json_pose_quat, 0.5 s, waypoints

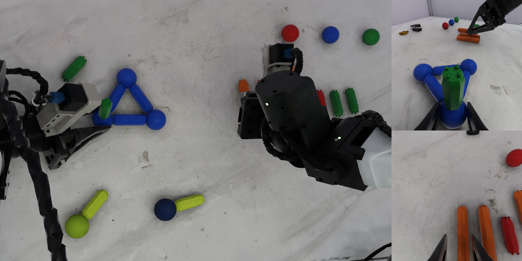R 319 -131 44, 71 1 -71, 1 -100 0, 29. L 291 120 24, 30 -92 -23, -95 -31 1, 33. Camera 3 201 728, 34 -30 -89, -11 -95 27
{"right": {"position": [0.319, -0.131, 0.044], "rotation": [0.001, -0.924, -0.007, -0.382], "gripper": 0.029}, "left": {"position": [0.291, 0.120, 0.024], "rotation": [0.367, 0.639, -0.457, 0.498], "gripper": 0.033}}

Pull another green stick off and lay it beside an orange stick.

{"right": {"position": [0.294, -0.062, 0.073], "rotation": [0.062, -0.880, -0.086, -0.463], "gripper": 0.030}, "left": {"position": [0.301, 0.126, 0.024], "rotation": [0.346, 0.652, -0.447, 0.506], "gripper": 0.000}}
